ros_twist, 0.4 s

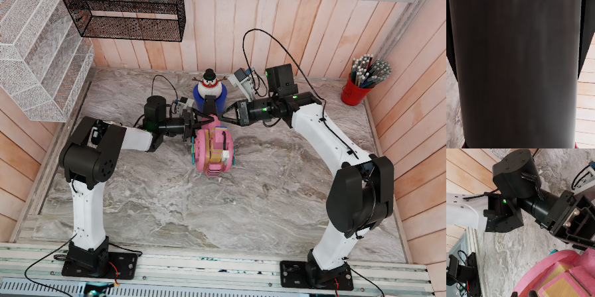R 369 -20 239, 5 91 -40, 65 -34 -68, 7. L 437 26 96, 22 -96 -18, 4 -17 98, 60. Camera -91 -30 853, 50 1 -86, 4 -100 2

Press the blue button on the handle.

right_twist: {linear: {x: -0.030, y: -0.010, z: -0.008}, angular: {x: 0.01, y: -0.02, z: 0.03}}
right_gripper: {position: 0.007}
left_twist: {linear: {x: 0.004, y: -0.004, z: 0.007}, angular: {x: 0.00, y: 0.00, z: -0.01}}
left_gripper: {position: 0.047}
